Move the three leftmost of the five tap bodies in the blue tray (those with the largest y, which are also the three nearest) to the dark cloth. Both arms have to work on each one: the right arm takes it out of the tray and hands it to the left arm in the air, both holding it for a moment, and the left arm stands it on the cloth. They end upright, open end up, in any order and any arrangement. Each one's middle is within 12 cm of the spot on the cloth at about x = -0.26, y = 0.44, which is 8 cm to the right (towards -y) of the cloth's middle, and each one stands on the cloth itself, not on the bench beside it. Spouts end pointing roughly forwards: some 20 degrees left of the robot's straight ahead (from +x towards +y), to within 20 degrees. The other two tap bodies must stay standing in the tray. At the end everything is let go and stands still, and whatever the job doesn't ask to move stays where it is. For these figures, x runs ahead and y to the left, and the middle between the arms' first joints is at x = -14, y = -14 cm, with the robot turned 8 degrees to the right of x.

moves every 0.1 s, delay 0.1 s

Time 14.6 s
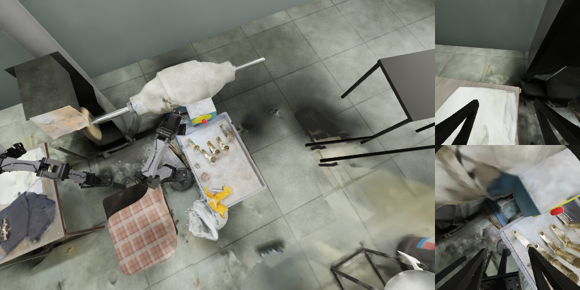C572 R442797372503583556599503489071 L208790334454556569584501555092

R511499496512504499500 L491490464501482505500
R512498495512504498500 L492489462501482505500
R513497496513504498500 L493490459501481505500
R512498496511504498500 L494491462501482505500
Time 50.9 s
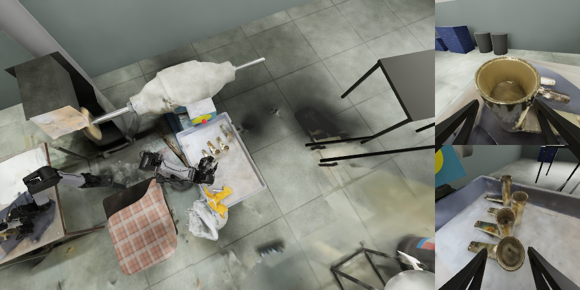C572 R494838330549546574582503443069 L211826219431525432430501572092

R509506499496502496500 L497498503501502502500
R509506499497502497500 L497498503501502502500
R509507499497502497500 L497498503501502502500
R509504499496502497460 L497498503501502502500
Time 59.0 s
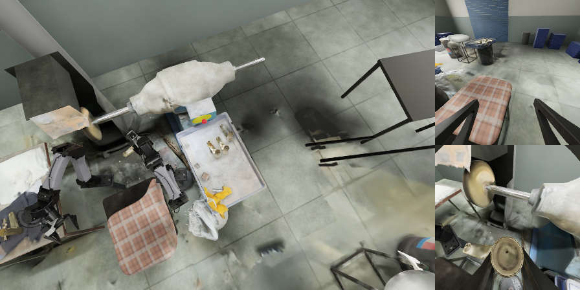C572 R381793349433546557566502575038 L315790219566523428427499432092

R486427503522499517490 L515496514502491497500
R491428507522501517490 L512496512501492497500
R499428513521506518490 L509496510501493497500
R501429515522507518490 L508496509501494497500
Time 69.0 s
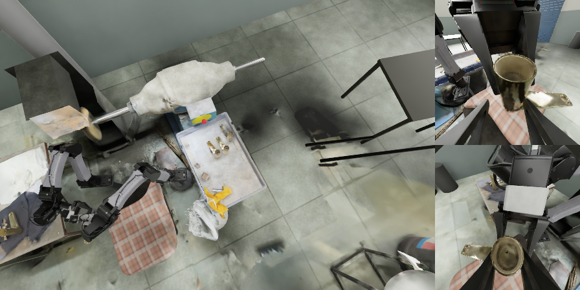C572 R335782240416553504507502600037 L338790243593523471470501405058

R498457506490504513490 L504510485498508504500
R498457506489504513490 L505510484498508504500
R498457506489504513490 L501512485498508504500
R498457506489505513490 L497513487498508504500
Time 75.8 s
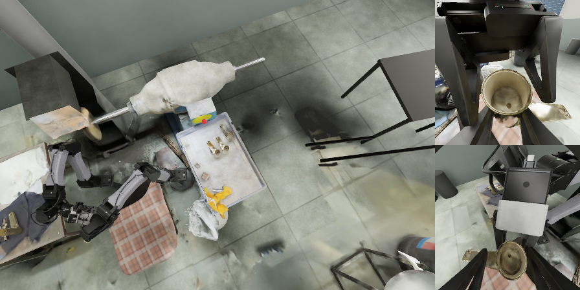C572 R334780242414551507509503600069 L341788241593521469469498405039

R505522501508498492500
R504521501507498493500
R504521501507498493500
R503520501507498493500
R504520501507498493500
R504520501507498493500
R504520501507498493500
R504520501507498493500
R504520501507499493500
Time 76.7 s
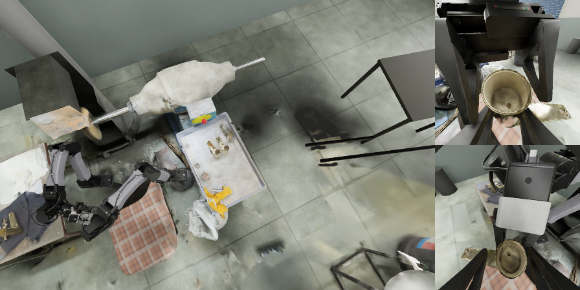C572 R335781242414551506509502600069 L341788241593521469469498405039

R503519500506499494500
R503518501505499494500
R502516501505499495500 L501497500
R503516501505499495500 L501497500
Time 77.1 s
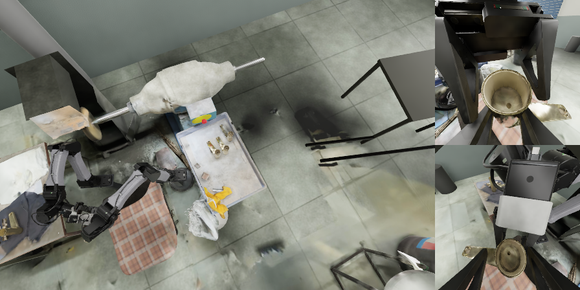C572 R335781241415552506508501600069 L341789240592522468468499405039

R515508504505500497500 L500497500
R527500508504502500500 L500497500
R525499509504503500500 L501497500
R530492519501503503500 L501497501
R531480529498505506500 L501497501
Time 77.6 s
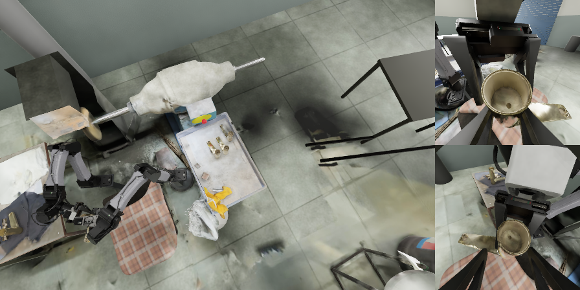C572 R341787241418556509506493600069 L341789240592522468467499405039

R531476531497505508500 L500498501
R519470538492504509500 L497495495497502500490
R505473547490504509500 L494493488495505500490
R499477541491503508500 L494493487494505500490
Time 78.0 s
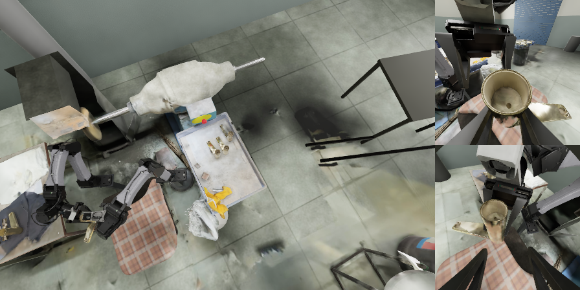C572 R349786248417556509506492600069 L341788240592521468467499406039

R492477538490502508500 L490494484495508501490
R490480533491499507500 L488496481496510501490
R489486537493498506500 L486498479497512502490
R489483540493498507500 L484498476497514502490
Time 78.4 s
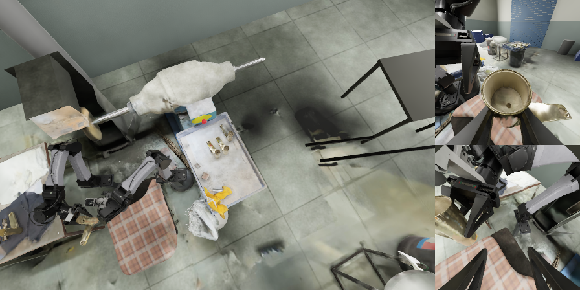C572 R348786265418556511510495599069 L339786236590519461461495408039

R490479538493497509500 L481500475498516502490
R490478537494497510500 L479500473498517502490
R492478522495496510500 L483502478498514502490
R494478522495496510500 L482502477498515502490
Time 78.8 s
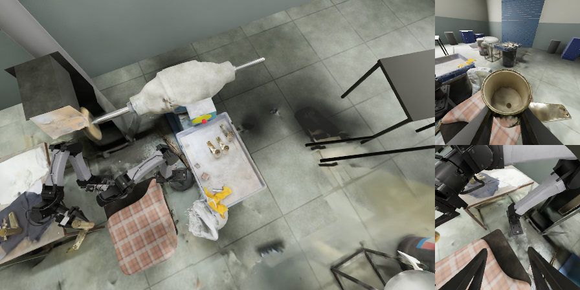C572 R346786278417555512512496599069 L335784231586518452452495412039

R495479526495496510500 L479503475499516502490
R496480531495498510500 L476504474499517502490
R499477534496498512500 L473504473499519502490
R501476532496497512500 L471504472499520502490
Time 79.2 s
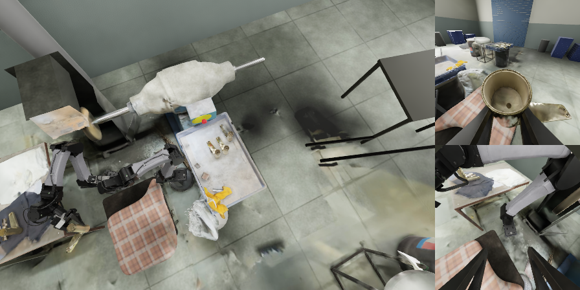C572 R345787289417555512512496599069 L330783227580518443443494418039

R501478532497498512500 L472504473499519502490
R505478532497499512500 L470504473499519502490
R507478531498499512500 L470504474499519502490
R510479534498500513500 L469504473499519502490
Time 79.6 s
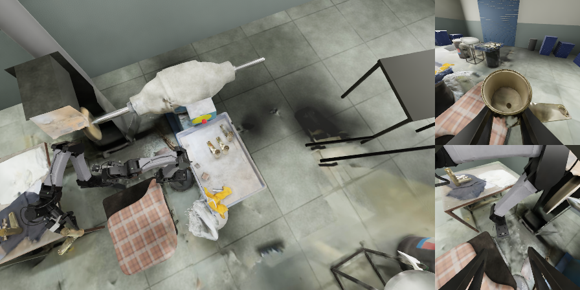C572 R348789304417554515517497599069 L323782222570518431431494428039

R507477523499498513500 L474505477499516502490
R509479521500499512500 L473504477499517502490
R511480522500500511500 L471503477499518502490
R516483529500503510500 L467502476498519502490
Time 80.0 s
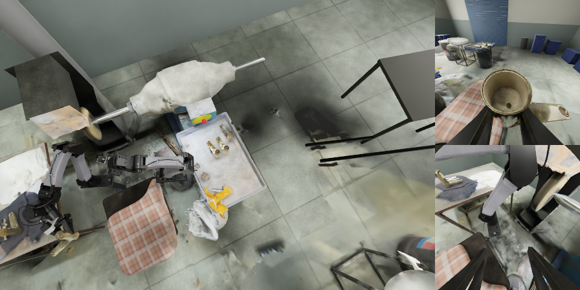C572 R352789315417553519521499598069 L318782218562518424423495436039

R514482522501502510500 L470502478498517503490
R517486518501502508500 L469500479497517503490
R520491519501503506500 L468499479497518503490
R525496526501506505500 L464496479497519503490
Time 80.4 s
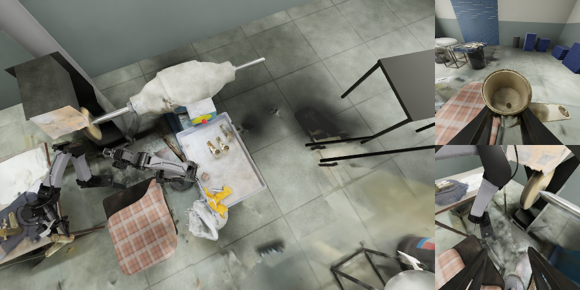C572 R357789324418552525529499596069 L313782215555519418418495444039

R520493518502504505500 L468496481497517503490
R520491516502505506500 L466495481496518503490
R521490518503507506500 L464491481495519503490
R525491525503511507500 L461488481494520503490
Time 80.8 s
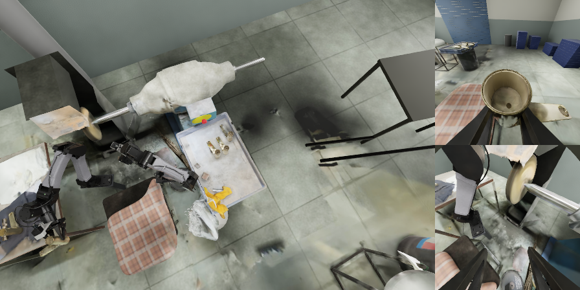C572 R366792334423553535542500591069 L306783213544520412411496454039

R528491526504513507500 L454487481494523503490
R527490525504513507500 L450485481494525503490
R518488516505508506500 L457484484494522504490
R519488515505508506500 L455481485493522504490
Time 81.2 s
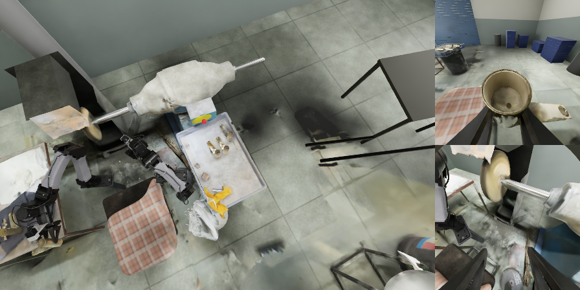C572 R376794343430552549558501581069 L298783210532520407406498467039

R522490517506510505500 L451478487492524504490
R519489514506509505500 L457476488492521505490
R521488513507509505500 L455474489491522505490
R524489513507510505500 L455472491491522505490
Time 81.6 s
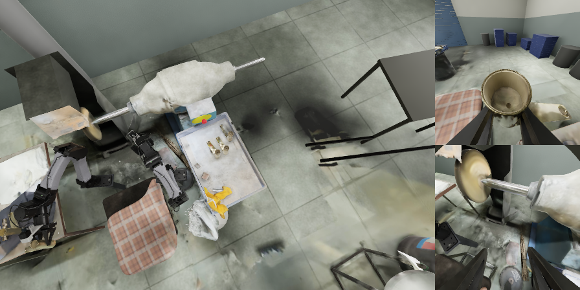C572 R384795350438553558569502572069 L288785208516522404401499483039

R527489515507512505500 L456470492490521505490
R528490512507512504500 L452470494490522506490
R529490511508512504500 L450470495490523506490
R526490509508510503500 L453470495491522506490
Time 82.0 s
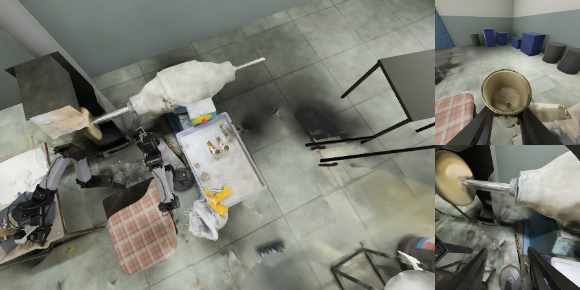C572 R396797356451552570583503555069 L279785208503522403400499496039

R528490507508511502500 L451470497491523506490
R529490506509511502500 L449469499491524506490
R524489504509509502500 L454469500491522506490
R526491502509509501500 L451469503491524506490
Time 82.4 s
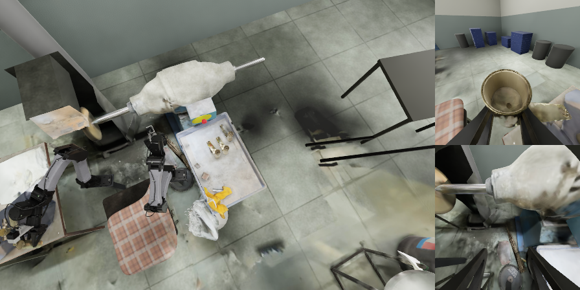C572 R409799359467552579593504536069 L270785209489523403401500512039

R526490500509509500500 L448469505491525507490
R521490499509507499500 L454469504491522507490
R521491497509507498500 L450469507491524507490
R523492495509508498500 L448469509491525507490
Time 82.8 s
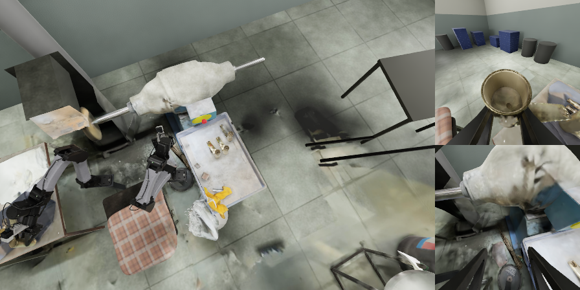C572 R419800360478551583597505523069 L262786210476524406403500524039

R520491496508507498500 L455468508490522507490
R520493496508506497500 L454468510490523508490
R520495496507506497500 L454468512491523508490
R523496497506508498500 L457469512491522508490
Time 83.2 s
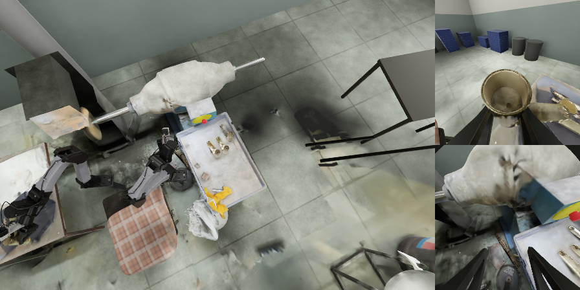C572 R430801358493549587600505505069 L252786213462524411408501539039

R525497497506508497500 L455471515492523507490
R528497498506507496500 L455472516492524507490
R532498497506509496500 L456473516492523507490
R534496497506508495500 L456475518493524508490
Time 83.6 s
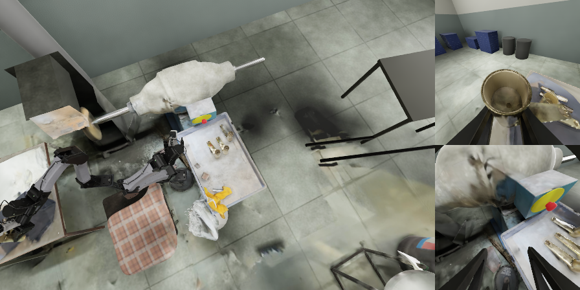C572 R442804356507549587599506488069 L244787217450525417415502552039

R535494497506507493500 L456477520493524508490
R539492497507508491500 L457479521493524507490
R541493497506508490500 L458485523494524507490
R542493496506509490500 L460491523496523506490
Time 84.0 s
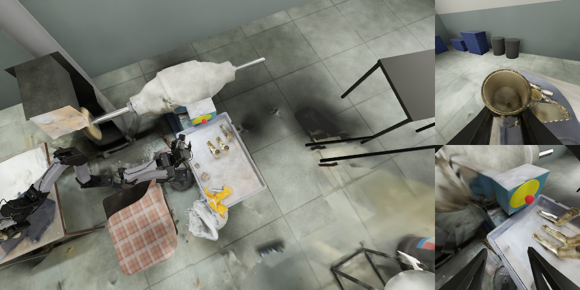C572 R453807353519549585596507474069 L236787221438525425423502564039

R545493495505509490500 L462497524497523505490
R535491497505506490500 L467499520497520505490
R536491497504506490500 L471506519497518505490
R539491496503508489500 L474511517498516505490
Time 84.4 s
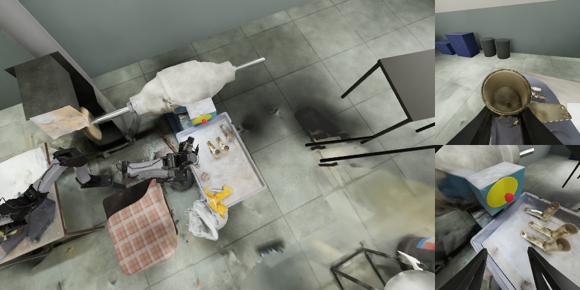C572 R465810350528549582593507464069 L231789225430525433431503572039

R546493493502510490500 L474515518498516506490
R539493494502509491500 L476508516497515506490
R540493492502510491500 L479510513497513507490
R541494491502510490500 L482512510496512508490
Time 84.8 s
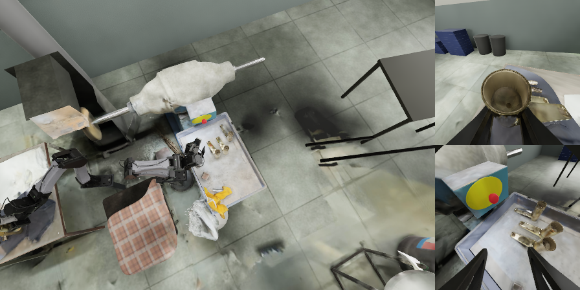C572 R475813348535549580590507456069 L228798228428528437435503576039

R543494490502511490500 L483514509496511508490
R543495490502510490500 L483516509496510508490
R541495491502510490500 L484513508496510508490
R540496490502510490500 L484509508495510509490
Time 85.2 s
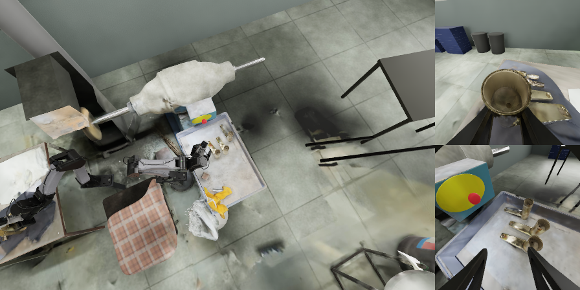C572 R485817345543550576585507448069 L228808228427529438436502576039

R538496491502509490500 L484507508495510509490
R538498491502509490500 L485507509495510509490
R536502493501508490500 L485506509495510509490
R533502495501507490500 L485504509495510509490
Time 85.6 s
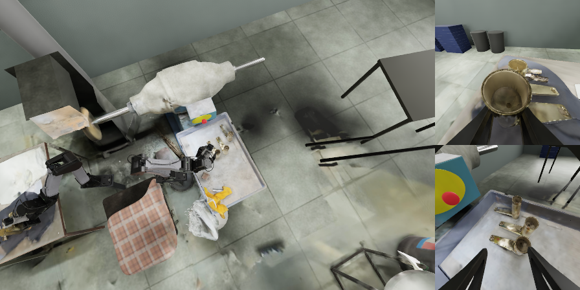C572 R494823343548550572581506442069 L228816228427529438436502576039

R527496496501505490500 L485497509495510509490
R523494498502504489500 L488496509497508507490
R519493500502503489500 L491496509499507505490
R517496501502503490500 L492499509500507504490
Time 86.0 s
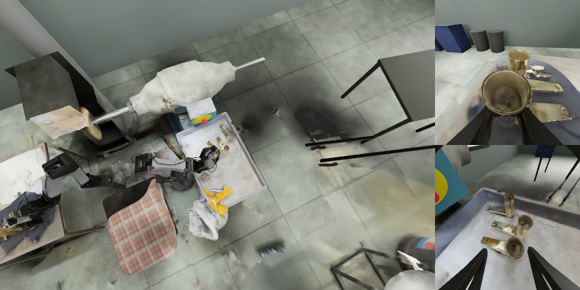C572 R498827342551549570579505439069 L227819227427528438436503577039

R515492501502502491500 L492500509501507504490
R514487500502502491500 L494503509501506503490
R512483500502501491500 L495506509502506502490
R510484501501501492500 L496508509503505501490
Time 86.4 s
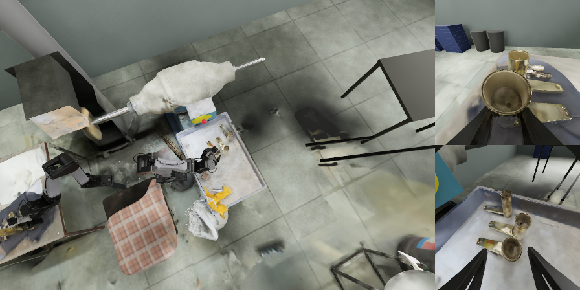C572 R500829342552549570578504438069 L228820228427529438436503577039

R509485501501501492500 L496509508503505501490
R509485501501501493500 L497511508504504500490
R509485501502501493500 L497511508504504500490
R508485501502501493500 L497511508504505500490
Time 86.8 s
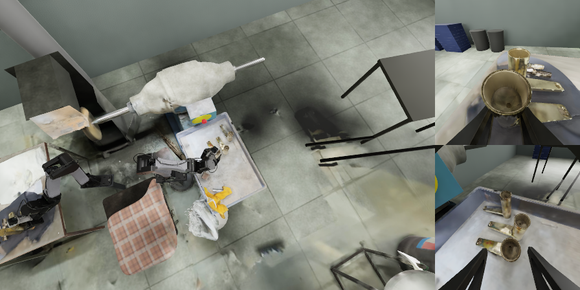C572 R500829342553549570578504438069 L228820228427529438436503576039

R508485501502501493500 L497511508504504500490
R508485501502501493500 L497511508504505500490
R508485501502501493500 L496511509504505500490
R508485501501501493500 L497511508504505500490
R508485501501501493500 L496511509504505500490
R508485501501500492500 L496511509504505500490
R508485501502500493500 L496511509504505500490
R508485501502500493500 L496511509504505500490
R508485501502500492500 L497511509504505500490
R507485502502500492500 L497511509504505500490
R507485502502500492500 L497511509504505500490
R507485502502500493500 L496511509504505500490
R508484501502500493500 L496511509504505500490
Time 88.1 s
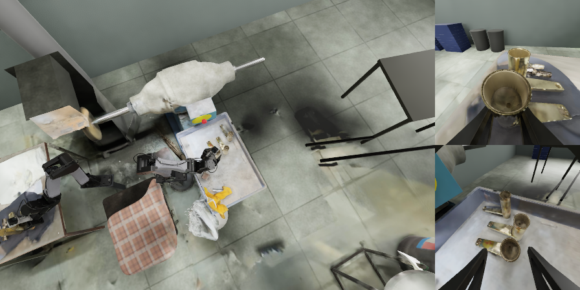C572 R500829342553549569578504437069 L228820228427529438436503576039

R508484501502500493500 L497511508504504500490
R508484501502500493500 L497511508504504500490
R509491503501501493500 L497512507504504500490
R511497504501502493500 L498512506504504500490
R511506504501503494500 L498513505504504500490
R510511505501503495500 L497514505504504500490
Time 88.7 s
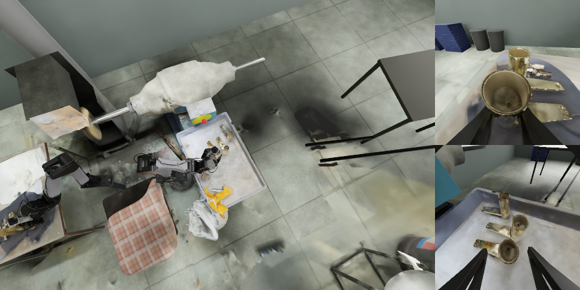C572 R501831342555548569577503437069 L228820228427529438436502576039

R510504504501503494500 L497514505504504500490
R511499504501503493500 L497513505504504500490
R511497504501503492500 L498513505503505500490
R510499504501503493500 L498512505503505500490
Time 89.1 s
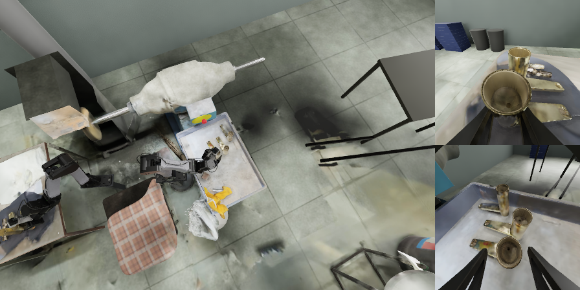C572 R502836343556548568576503435069 L228821227427530438435502576039

R508500503501503494500 L497512505503505500490
R509498503501503494500 L498512506503504499490
R509496503501503493500 L498512506503504499490
R508497503501502494500 L498512506503504499490
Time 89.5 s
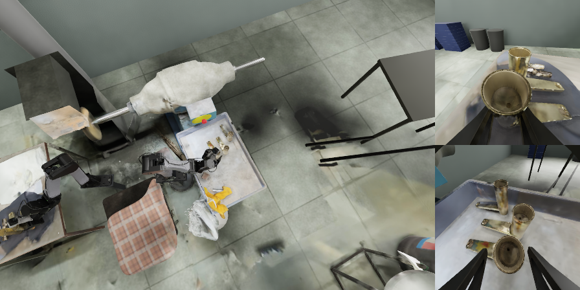C572 R502840343557548566575503433069 L228821227427530438436501576039

R507497503502502494500 L498512505503504499490
R507494503502502494500 L498512505503504499490
R507492503501502494500 L498512505503504499490
R507489503501501494500 L498511506503504499490
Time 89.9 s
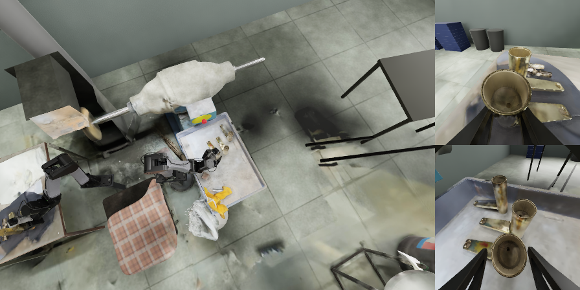C572 R502842343558548566574503432069 L228821227427530438436501577039

R507489502501501494500 L498511506503504499490
R506489502501501494500 L498511506503504499490
R506490502501501495500 L498511506503504499490
R505490502501501495500 L498510506503504499490
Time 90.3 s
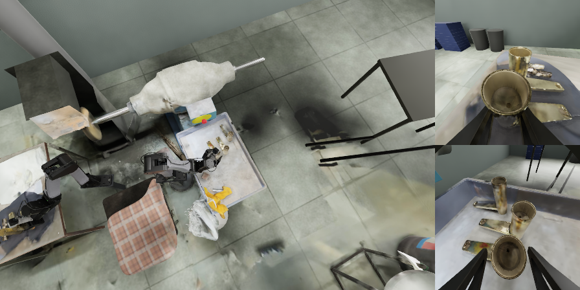C572 R502842343559548565573502432069 L228821227427529438436501577039

R505490503501500495500 L498510506502504499490
R505490503501500495500 L498510506502504499490
R505490503501500495500 L498510506503504499490
R505490503501500495500 L498510506503504498490
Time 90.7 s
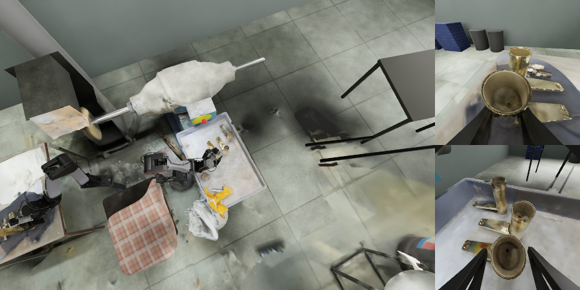C572 R502842343559548565573502432069 L228821227427529438436500577039

R505490503501500495500 L498510506503504498490
R505491502501500496500 L498510506503504498490
R504493501501501497500 L497510506503504498490
R503495500 L497510506503504498490
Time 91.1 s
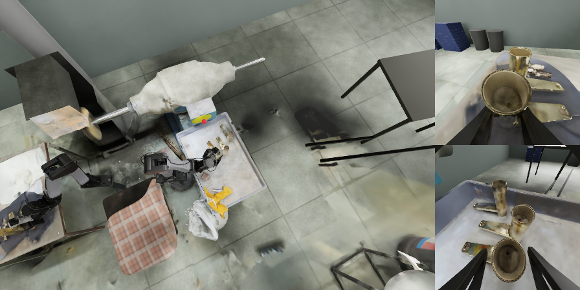C572 R503840344560546566574501432069 L228821227427529438436500577039

R502496500 L498510506503504498490
R502496500 L498510506503504498490
R501497500 L498510506503504498490
R501497500 L497510506503504498490
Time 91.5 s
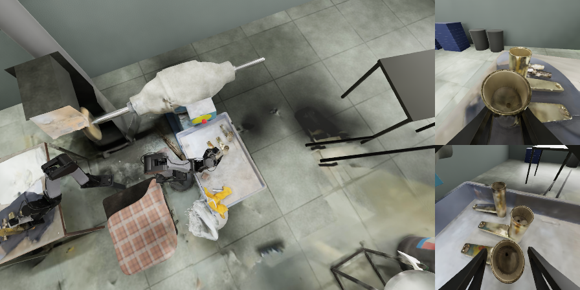C572 R503840344560545566573501432069 L228821227426529439436500577039

R501497500 L497510506503504498490
R501497500 L498510506502504498490
R501497500 L498510506502504498490
R501497500 L498510506502504498490
R501497500 L498510506502503498490
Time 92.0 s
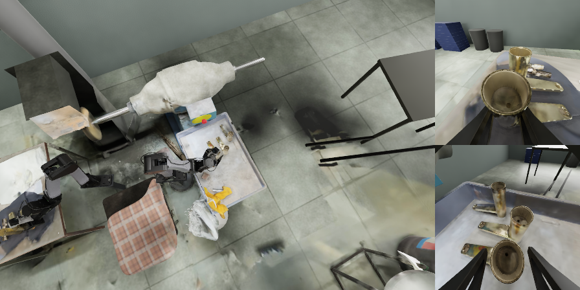C572 R503840344561545565573501432069 L228821227426529439436500577039

R501497500 L498510506502503498490
R500498500 L498509505502503498490
R501497500 L498509505502503498490
R500498500 L498509505502503498490
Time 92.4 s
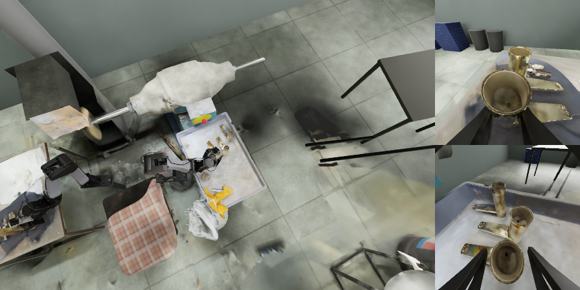C572 R504840344561545565573501432069 L227821227426529439437500577039

R500498500 L498509505502503498490
R500498500 L498509505502503498490
R500498500 L498509505502503498490
R500498500 L499509505502503498490
R500498500 L499509505502502497490
R500498500 L499509505502502497490
R500498500 L499509505502502497490
R500498500500500499460 L499509505502502497540
R500499500500500499460 L499509505502502497540
R500499500500500499460 L499509505502502497540
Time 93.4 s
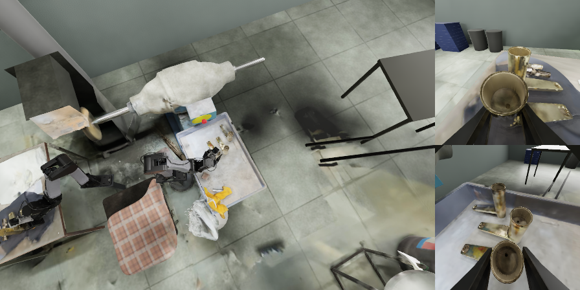C572 R504839344561545565573500432044 L227821227425528440437500578060

R500500500500500500463 L500510504503501498516
R500500500500500500463 L501510503504500498512
R500500500500500500463 L501510503504500498505
L502509503504500498500
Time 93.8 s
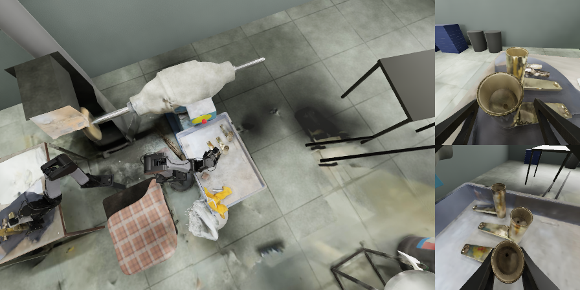C572 R504839344561545565573500432037 L227821228425528440438501579092

L502510503504500498500
L502510502504500498500
L502510502504500498500
L502510502504500498500
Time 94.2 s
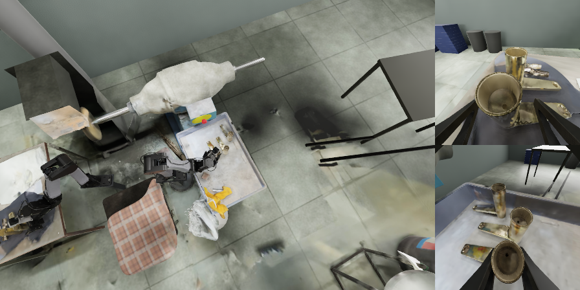C572 R504839344561545565573500432037 L227821228424528441439501579092

L501510503504500498500
L502510502504499498500
L502510502504499498500
L502510502504499498500
L502510502504499498500
L502510501504499498500
L503510501504499498500
L503510501504499498500
L502510502504499498500
L502510502504499498500
L502510502504499498500
L502509501504499498500
R504491502501499496490 L503497501502499500500
R507481504502498492490 L505484501501499501500
R510472505504497488490 L507475502
